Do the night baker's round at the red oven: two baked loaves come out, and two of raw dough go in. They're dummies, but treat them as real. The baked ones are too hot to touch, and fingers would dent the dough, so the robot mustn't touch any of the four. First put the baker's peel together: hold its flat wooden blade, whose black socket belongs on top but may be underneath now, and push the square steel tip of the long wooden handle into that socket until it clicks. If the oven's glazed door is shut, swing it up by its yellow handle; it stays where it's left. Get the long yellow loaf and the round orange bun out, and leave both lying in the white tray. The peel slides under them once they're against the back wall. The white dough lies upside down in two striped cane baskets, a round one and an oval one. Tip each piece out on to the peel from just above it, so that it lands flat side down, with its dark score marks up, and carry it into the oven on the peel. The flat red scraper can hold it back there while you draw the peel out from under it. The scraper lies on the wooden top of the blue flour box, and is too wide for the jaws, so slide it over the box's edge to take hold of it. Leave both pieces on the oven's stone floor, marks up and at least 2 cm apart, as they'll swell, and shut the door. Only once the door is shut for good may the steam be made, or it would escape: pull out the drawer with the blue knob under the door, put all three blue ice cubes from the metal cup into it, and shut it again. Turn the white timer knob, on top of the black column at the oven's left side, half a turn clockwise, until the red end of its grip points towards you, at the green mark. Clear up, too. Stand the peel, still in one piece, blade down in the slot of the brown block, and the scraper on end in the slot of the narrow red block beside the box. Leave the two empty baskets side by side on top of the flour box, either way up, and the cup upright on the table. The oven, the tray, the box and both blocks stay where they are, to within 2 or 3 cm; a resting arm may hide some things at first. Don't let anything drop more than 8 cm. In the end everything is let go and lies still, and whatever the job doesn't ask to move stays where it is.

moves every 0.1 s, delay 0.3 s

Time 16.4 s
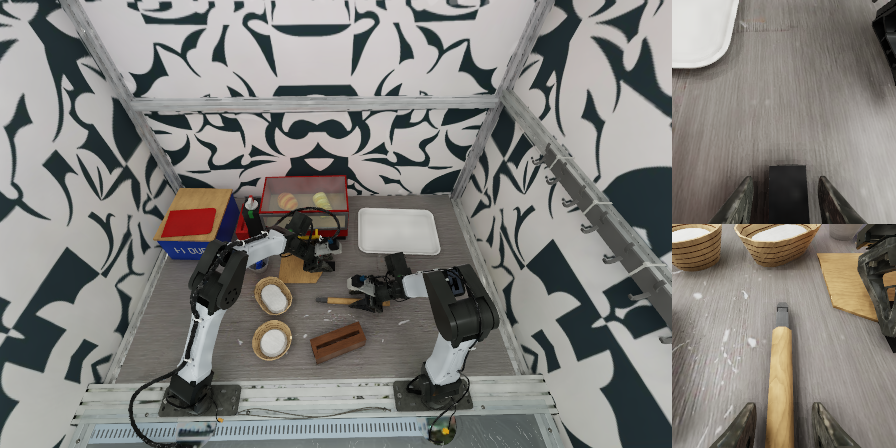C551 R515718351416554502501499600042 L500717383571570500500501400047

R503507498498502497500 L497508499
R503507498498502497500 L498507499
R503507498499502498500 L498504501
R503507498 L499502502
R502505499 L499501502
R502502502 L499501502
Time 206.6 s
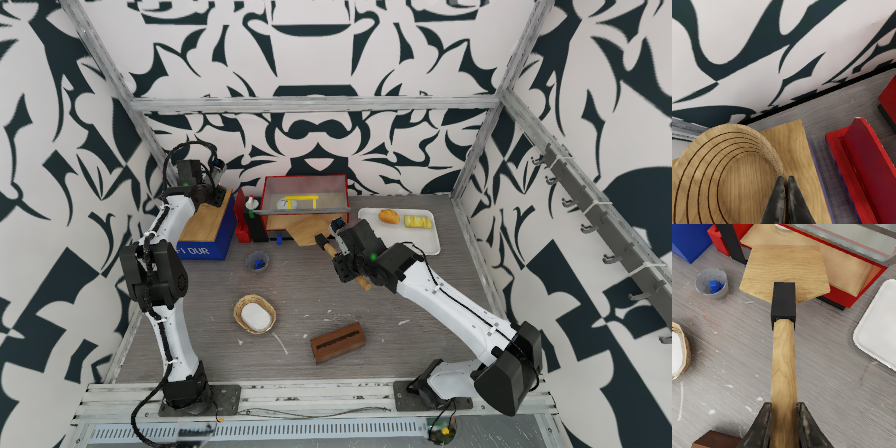C551 R509668357462576553583503556019 L400678433499565576593529477005

R512518485497498496490 L501501498
R513519484497498496490 L501502498
R513518484497498496490 L501502498
R514518484498498496490 L501501498
R511517486497498496490 L501502499
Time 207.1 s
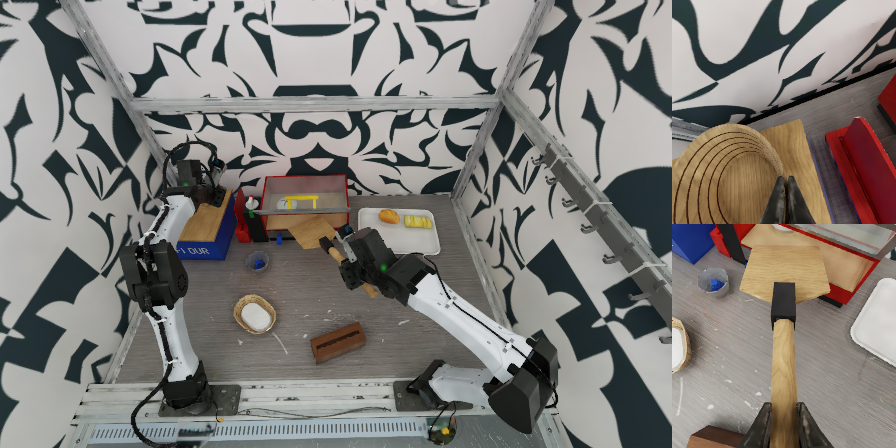C551 R512668354460573555583503556019 L400678432499565576593528477005

R510517488497498495490 L501502499
R508517490496499495490 L501502499
R508518490496499494490 L501502499
R508518490496499494490 L501502499
R508518490496498495490
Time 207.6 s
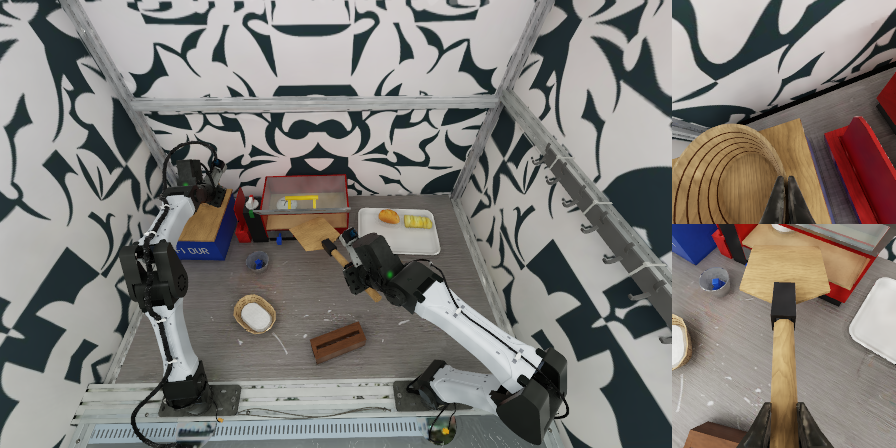C551 R514668352459572556583504556019 L400678432499565576593528477005

R507518489495498495490
R507518489495498495490
R507518489495498495490
R507518489495498495490 L500502499
R507518489495498495490
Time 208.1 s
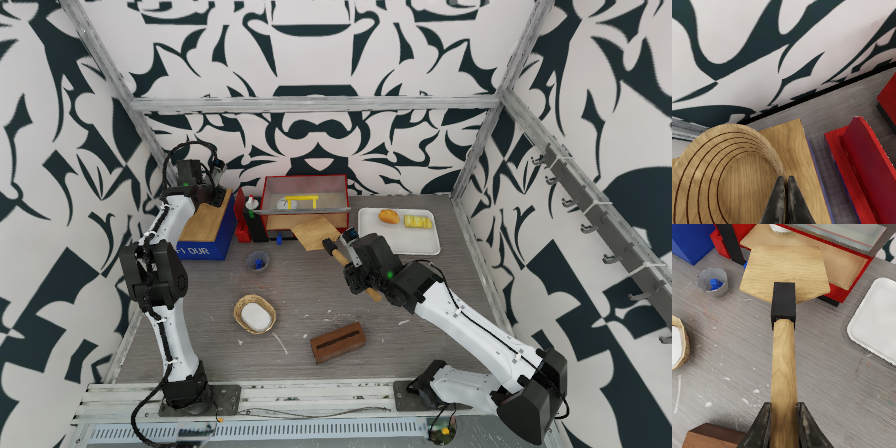C551 R514668352459571557583503555019 L400678432499565576593528477005

R507518489495498495490
R507518489495498495490
R506516490496498495490
R504511492496498496490
R503507494497499497490
R502504495498499498490
R501504496
R501504496
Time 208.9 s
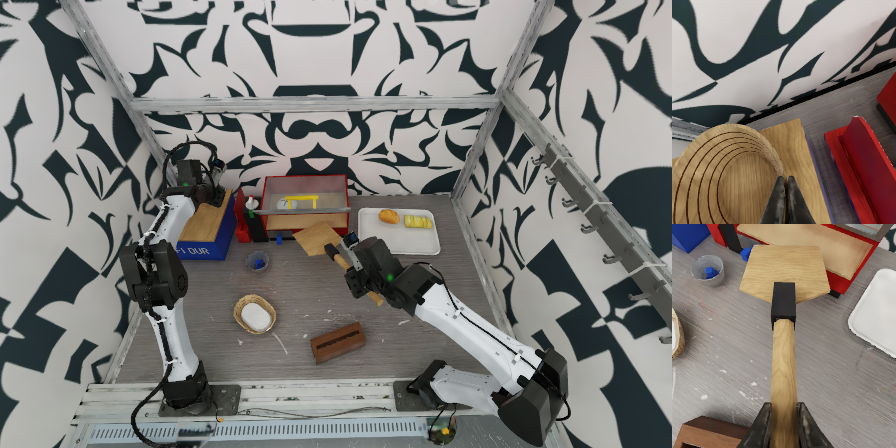C551 R515672350461574555583502556019 L400678432499565576593528477005

R501504496
R501504496
R501504496
R501504496
R501503497
R501502498
R501502499
hold
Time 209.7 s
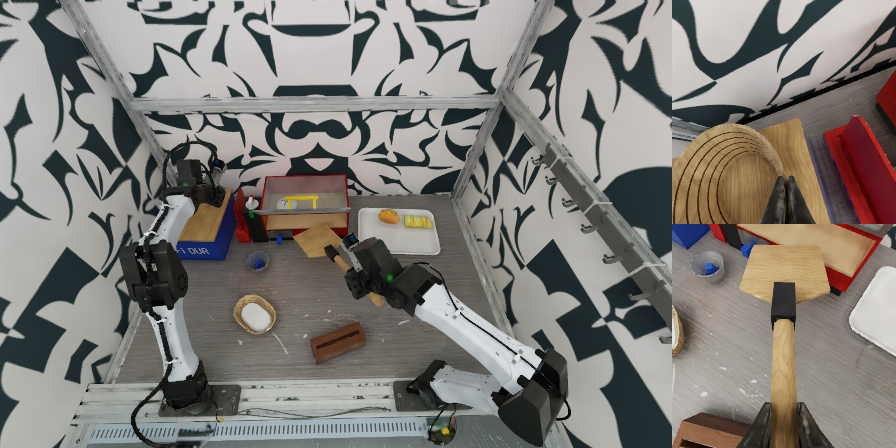C551 R515672350462575554583501556019 L400678432499565576593528477005

hold
R502503498500498500490
R504505497500497501490
R507508496501494502490 L500501500500500500531
R507508497502491504490 L500501500500500500531
R507509500504488505490 L499494501502499501523
R505509501505485507490 L496484504505499503500
